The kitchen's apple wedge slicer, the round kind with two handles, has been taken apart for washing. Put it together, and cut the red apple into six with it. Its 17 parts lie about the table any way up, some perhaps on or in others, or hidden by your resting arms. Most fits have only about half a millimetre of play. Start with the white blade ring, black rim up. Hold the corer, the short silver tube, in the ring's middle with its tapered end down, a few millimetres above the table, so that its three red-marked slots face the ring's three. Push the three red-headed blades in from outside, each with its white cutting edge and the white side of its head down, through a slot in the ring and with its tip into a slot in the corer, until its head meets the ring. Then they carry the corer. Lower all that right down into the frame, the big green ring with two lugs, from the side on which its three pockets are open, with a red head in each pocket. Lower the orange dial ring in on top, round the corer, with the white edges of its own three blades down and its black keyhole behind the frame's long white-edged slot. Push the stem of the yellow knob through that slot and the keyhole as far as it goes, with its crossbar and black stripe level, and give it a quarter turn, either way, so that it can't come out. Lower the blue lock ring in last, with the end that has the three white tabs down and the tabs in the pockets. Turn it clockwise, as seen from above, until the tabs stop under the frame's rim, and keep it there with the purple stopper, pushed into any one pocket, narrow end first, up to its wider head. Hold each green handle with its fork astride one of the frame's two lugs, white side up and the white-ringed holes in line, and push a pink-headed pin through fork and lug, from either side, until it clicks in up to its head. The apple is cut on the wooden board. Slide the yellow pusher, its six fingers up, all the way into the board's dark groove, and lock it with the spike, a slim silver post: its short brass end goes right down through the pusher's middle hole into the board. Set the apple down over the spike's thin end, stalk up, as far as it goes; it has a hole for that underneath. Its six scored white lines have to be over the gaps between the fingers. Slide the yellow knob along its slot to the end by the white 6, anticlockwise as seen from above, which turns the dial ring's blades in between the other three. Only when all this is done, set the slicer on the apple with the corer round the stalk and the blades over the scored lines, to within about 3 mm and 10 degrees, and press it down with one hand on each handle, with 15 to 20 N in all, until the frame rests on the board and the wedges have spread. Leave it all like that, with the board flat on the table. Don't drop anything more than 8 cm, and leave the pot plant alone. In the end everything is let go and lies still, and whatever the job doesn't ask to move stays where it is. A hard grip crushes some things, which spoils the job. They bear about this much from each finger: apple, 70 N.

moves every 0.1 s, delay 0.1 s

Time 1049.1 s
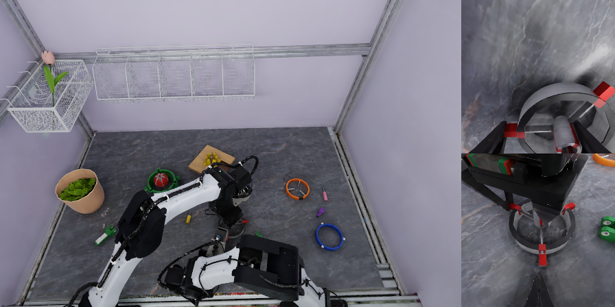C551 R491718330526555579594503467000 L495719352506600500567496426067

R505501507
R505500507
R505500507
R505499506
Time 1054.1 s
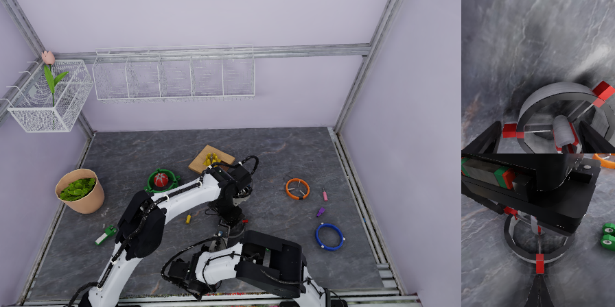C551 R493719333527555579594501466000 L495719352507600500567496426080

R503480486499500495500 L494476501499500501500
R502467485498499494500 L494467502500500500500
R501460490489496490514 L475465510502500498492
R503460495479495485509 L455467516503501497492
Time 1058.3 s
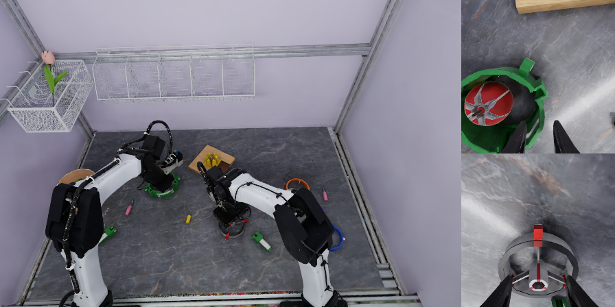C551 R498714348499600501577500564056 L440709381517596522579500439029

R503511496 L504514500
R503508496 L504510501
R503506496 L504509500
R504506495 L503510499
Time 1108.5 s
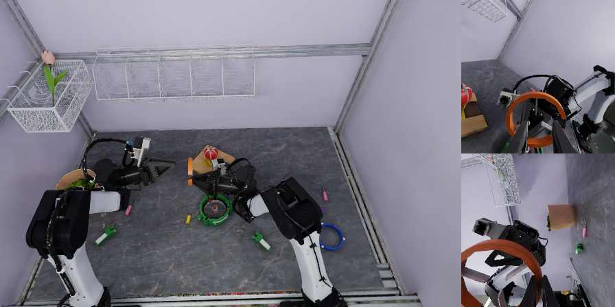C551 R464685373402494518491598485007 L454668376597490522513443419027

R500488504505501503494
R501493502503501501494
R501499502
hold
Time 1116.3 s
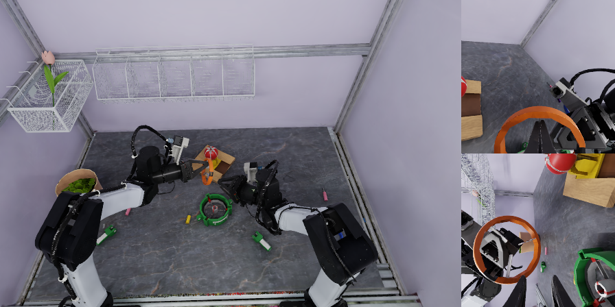C551 R491688370420530552532594495027 L481679383590521539543437436001

R579547443497500427500 L499566471481496560500
R581539439495494428500 L489558463484502560500
R582528440494490430500 L482554459486507560500
R574513446495486438500 L478553459487511559500
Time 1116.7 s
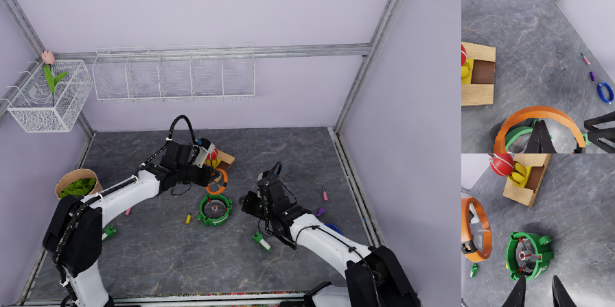C551 R511697356456571555583556495028 L489687378567564537571458443001

R567503452495485444500 L475553458487514559500
R548498464497488460500 L480549467490515551500
R532494475498491473500 L487542476495515542500
R519494485499494485500 L487544483495510529500
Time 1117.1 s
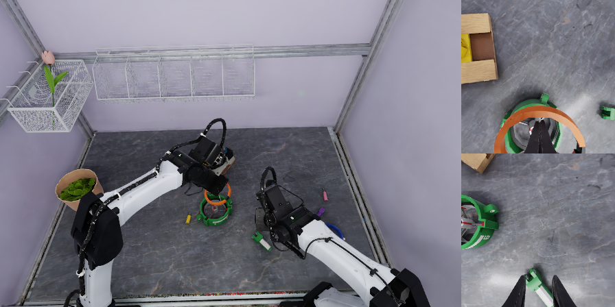C551 R526699344487586550599511507028 L491693369537589527575489434001

R511493492500497492500 L486547487494505518500
R506493495500498496500 L484540491493501512500
R504492496 L485532494494500509500
R502492497 L488526497495500508500
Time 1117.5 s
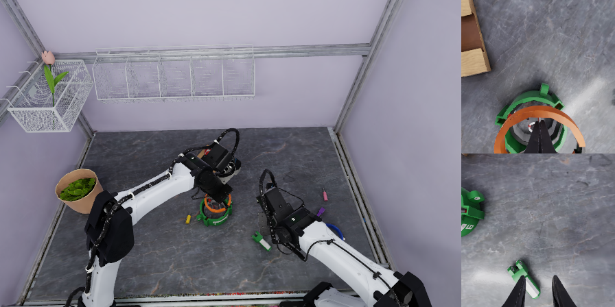C551 R530699342494587548600502510028 L491699366526594524571498430001

R502491497 L488524497496500508500
R501492498 L488524496496501508500
R501496498 L488524496496500507500
L489522496496500507500
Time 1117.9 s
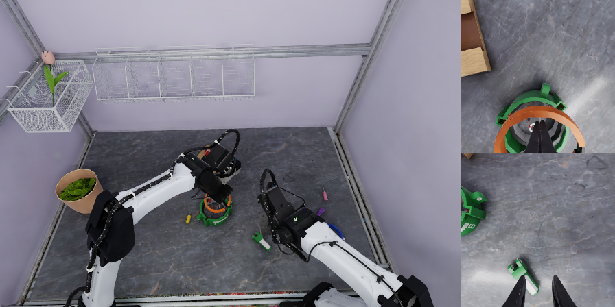C551 R530697341494587549599501510028 L491700366525594524571498430001

L493515496497500505500
L496506498498500502500
L498500499
L498498499
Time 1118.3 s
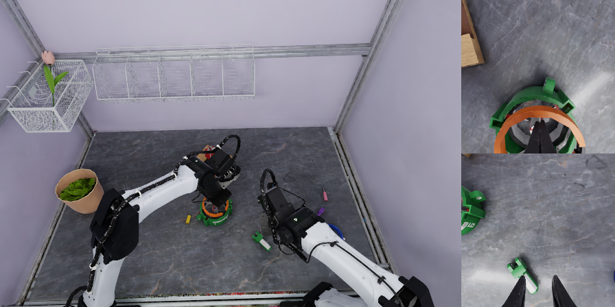C551 R530697341494587549599501510028 L489706365520596520571500430001

L499498500
L499498500
L500498500
L500498500
L500498500
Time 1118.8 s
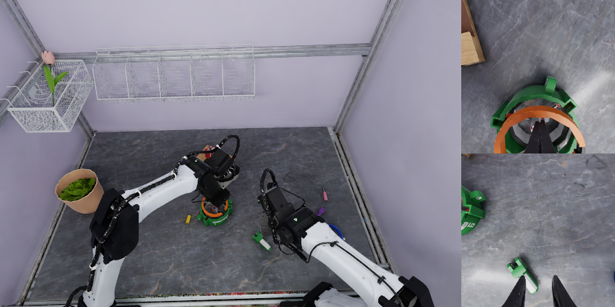C551 R530697341494587549599501510028 L488706365519596520571500430001

L500498500
L501497500
L501497500
L501497500
L501497500
L501497500
L501497500
L501497500
L501497500
L500501501
L500503502501500500500
L499506502502500499500
L500505503
L501502504
L503496506503500498500
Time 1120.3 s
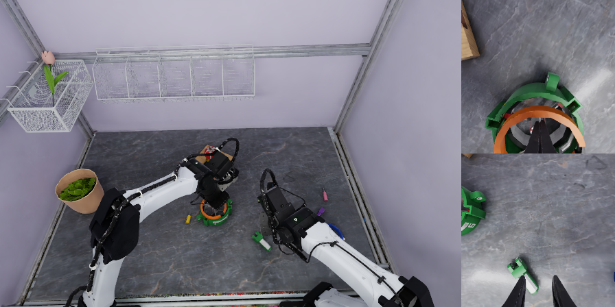C551 R530697341494587549599501510028 L487709364518597519571500430001

L503495506503500498500
L502496505503500499500
L502496505
L501496504
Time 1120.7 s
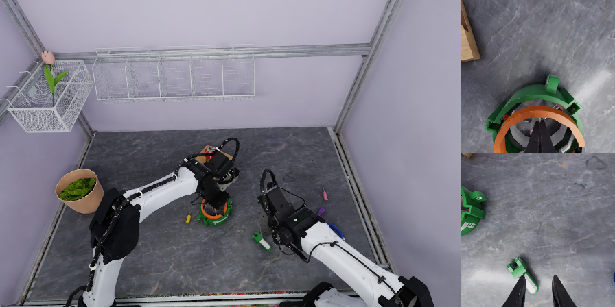C551 R530697341494587549599501510028 L488709364519596519571500430001

L501497503
L500497502
hold
hold
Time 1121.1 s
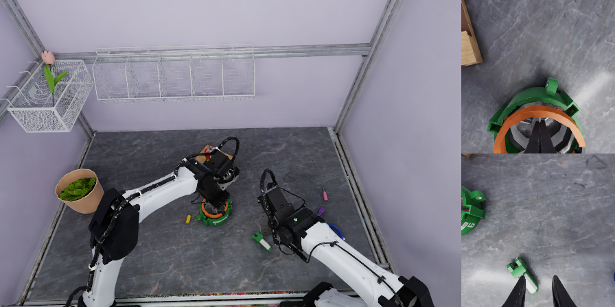C551 R530697341494587549599501510028 L488708365520596521571500430001

hold
hold
L499501499
L499501499499499501500
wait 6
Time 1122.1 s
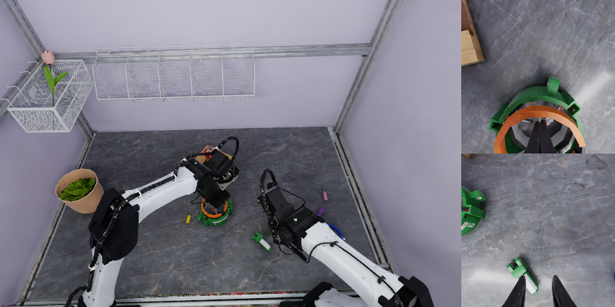C551 R530697341494587549599501510028 L488708365520596521571501430001

hold
hold
hold
hold
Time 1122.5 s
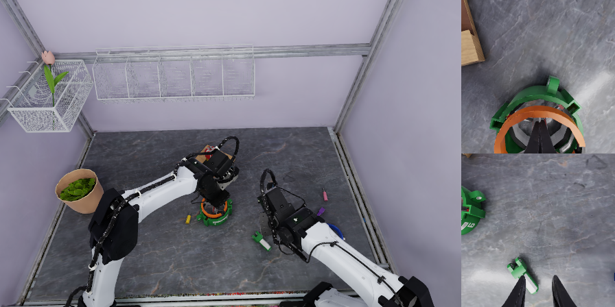C551 R530697341494587549599501510028 L488707365519596521571501430001

L500502500
L500503500
L500502500
L500502500
L500502500
L500502500
L500503500
L500502500
L500502500
L500502500
L500503500
L500503500
L500502500
L500501500
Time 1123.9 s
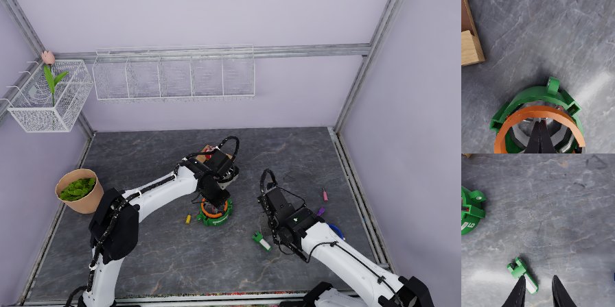C551 R530697341494587549599501510028 L488708365519596521572501430001

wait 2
L500501500
L500503500
L500505500
L500507500
L500508500
L499510499
L499513499
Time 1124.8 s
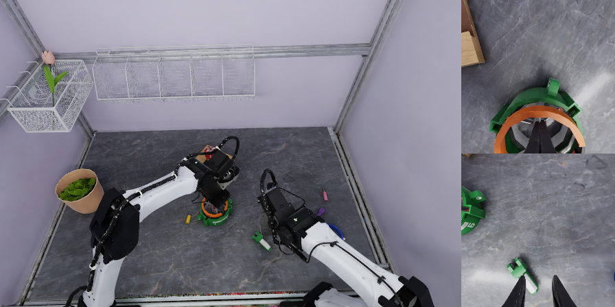C551 R530697341494587549599501510028 L488708366520596521572501430001

L498514498
L499513499
L499513499
L499511499
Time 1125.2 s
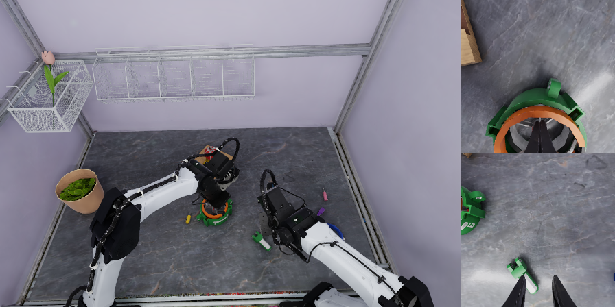C551 R530697341494587549599501510028 L488710365520596521572501430001

L499510499
L499510499
L499510499
L499510499
L499510499
L500500500
L500500500
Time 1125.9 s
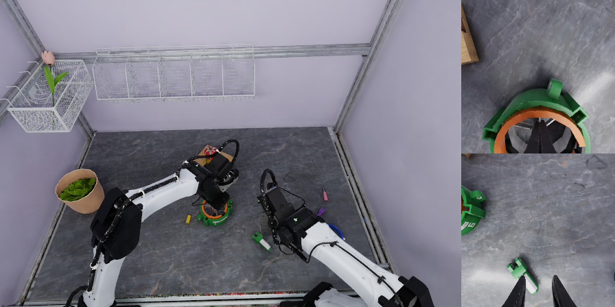C551 R530697341494587549599501510028 L488712365519596521572501430001

L500496500
L500495500
L500495500
L500497500
L500499500
L500501500
L500503500
L500504500
L500505500
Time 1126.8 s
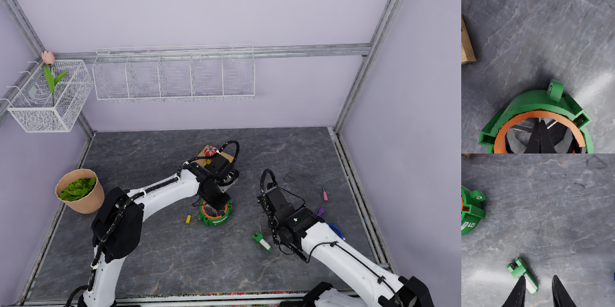C551 R530697341494587549599501510028 L488713365519596521572501430001

L500504500
L500504500
L500503500
L500503500
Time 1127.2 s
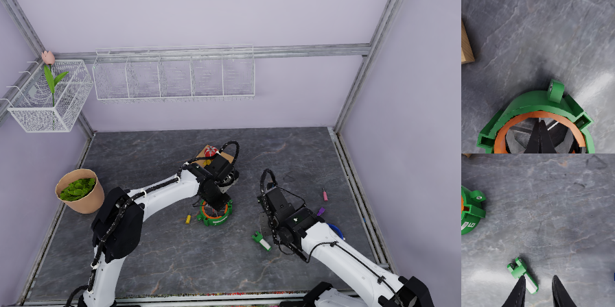C551 R530697341494587549599501510028 L488713365519596521572501430001

L500502500
L500502500
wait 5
L499501500
L499502500
L500503500
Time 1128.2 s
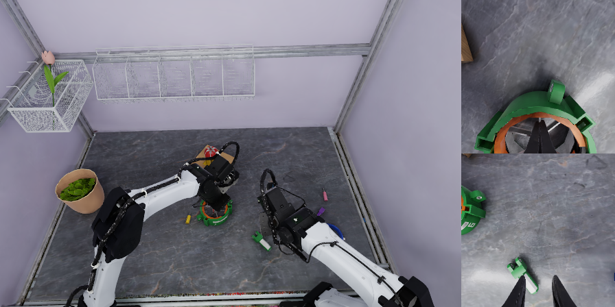C551 R530697341494587549599501510028 L488714365519596521572501430001

L500503500
L500503500
L500503500
L500503500
L500503500
L500500500
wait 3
L500500500500500500514
L500500500500500500513
L500500500500500500509
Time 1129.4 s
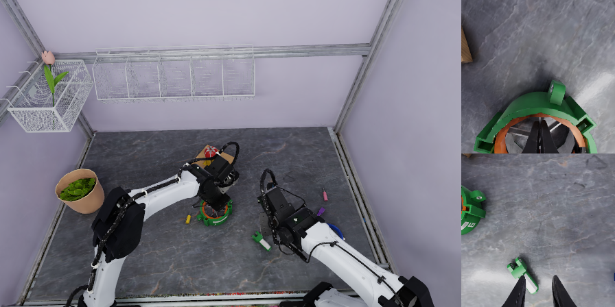C551 R530697341494587549599501510028 L488715365520596521572501430008

hold
L499498499
L499498499
L499498499
L499498499
L499499499
L499498499
L499499499
L499499499
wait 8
L500498500
L500498500
L500498501
L500498500
L501498501
L500498501
L501497501
L501497501
L501498501
L501498501
L501498500
L498490498499500501500
L496482495498500502500
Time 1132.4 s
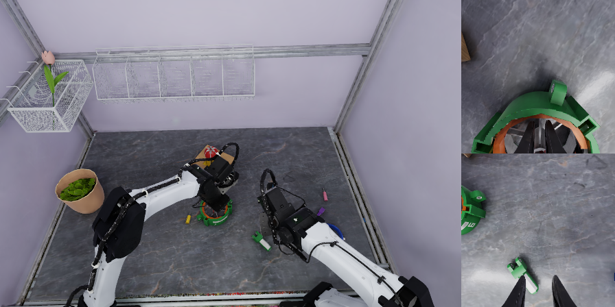C551 R530697341494587549599501511028 L488715365519596520572501430013

R490496503500506499500 L496470495
R480492506500511499500 L496461496500500500500
R459488514501516498500 L490459496501503496500
R447484521504520498500 L484462496500506493500
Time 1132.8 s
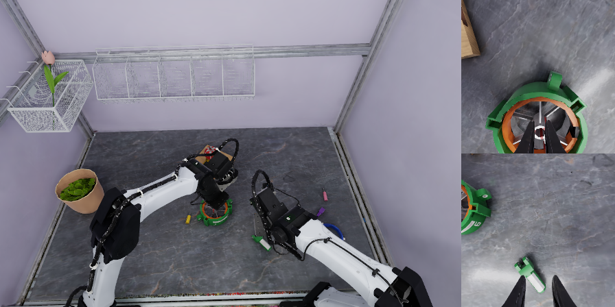C551 R525697341496588547600500509028 L487708364518597519572501430013

R436490521506520498500 L464470500501513486506
R433497518508520498500 L450480501500519481506
R433505513509518498500 L437488498503522478509
R433510510511517498500 L438486499509522475506
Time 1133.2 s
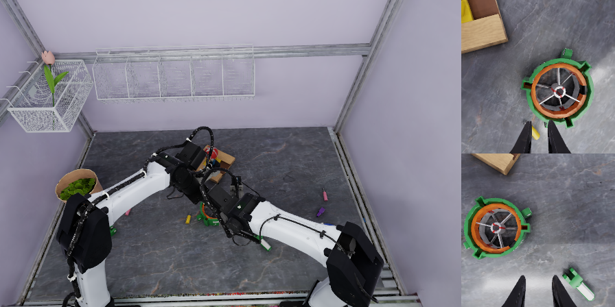C551 R499696346502587550600499498028 L470698364530594518567493426020

R435516506512515499500 L441484492516523474508
R435521504513513499500 L443481490522523473505
R441525501513511499500 L445481487527520476500
R445528499513509499500 L447483486529517478500
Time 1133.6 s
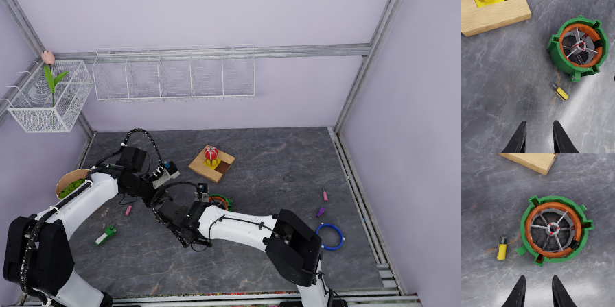C551 R473703346505582557599501489028 L442696361550583523557488419028

R460525497511506498500 L459489487524511484500
R472521498508504498500 L469493490517506488500
R489510502506504497500 L489495495511505492500
R499502506505504497500 L503496497507506494500
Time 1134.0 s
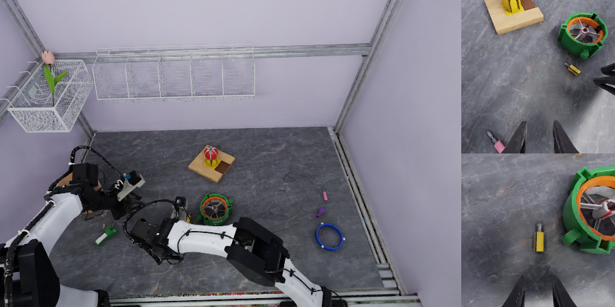C551 R457712342506578562599503487028 L424694357560571537555497416028

R504499507505503497500 L509496500505506495500
R506500506504502496500 L509497500504505495500
R506500505504502496500 L508497500503504495500
R506501505503502496500 L508498500502504495500
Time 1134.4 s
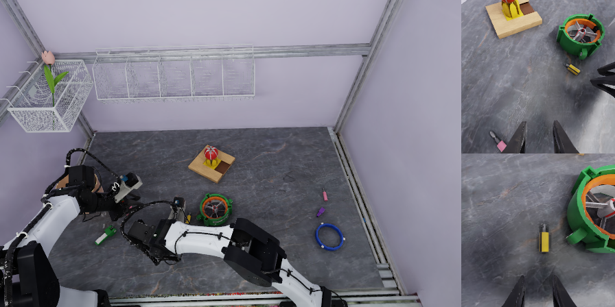C551 R456712343506577563599504486028 L424694357562569538552500415028

R505501504503502496500 L506498500501503496500
R504502503502501497500 L504500500501502498500
R503501502 L502501500
L501502500
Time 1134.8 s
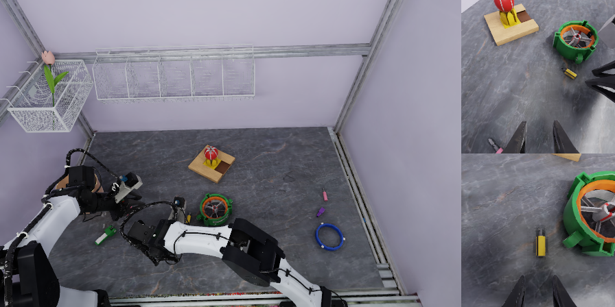C551 R457712344509575565599502484028 L425693357565566538550500414028

L500502500
L500503500
L500503500
L500503499
L500502499
hold
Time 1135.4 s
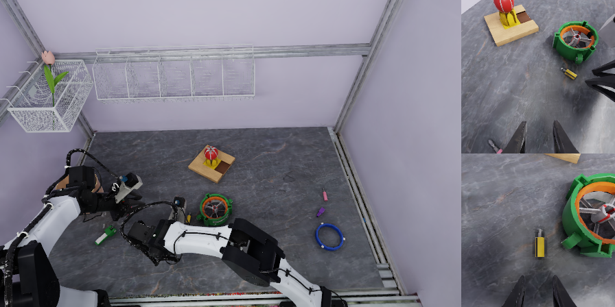C551 R457712344509575566599501484028 L425693357565566538550500413028

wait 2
R500507507
R499512513
R499517516499500501500
R501520517
R501518515
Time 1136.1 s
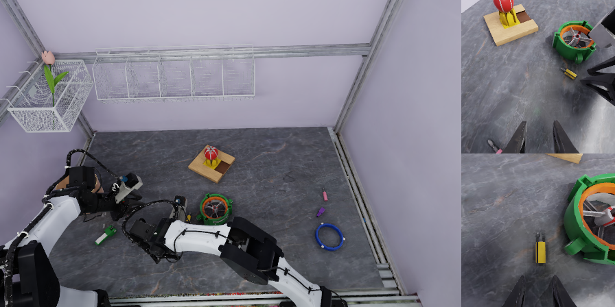C551 R458714347510575566599501484028 L425693357565566538550500413028

R500516511
R499516508498499500500
R500516507
R500514504
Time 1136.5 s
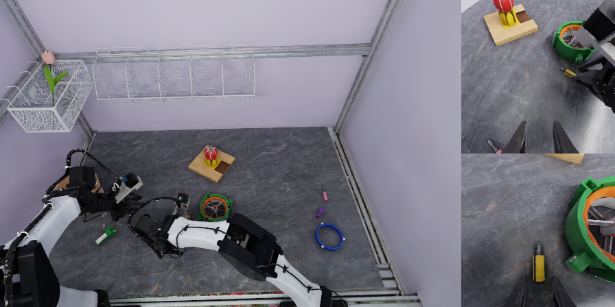C551 R459717351511574566599501483028 L425693357565566538550500413028

R498510502
R498507501
R498507500
R498507500
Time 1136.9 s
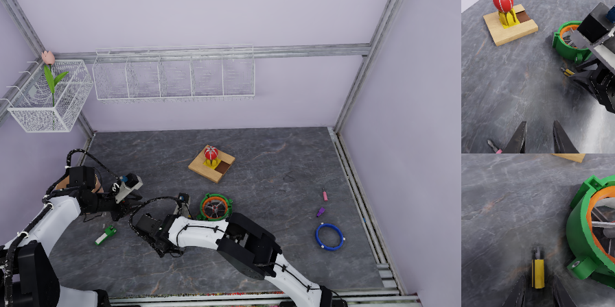C551 R459719352511574566598501483028 L425693357565566538550500413028

R498507499
R499507500
R500505500
R501503500
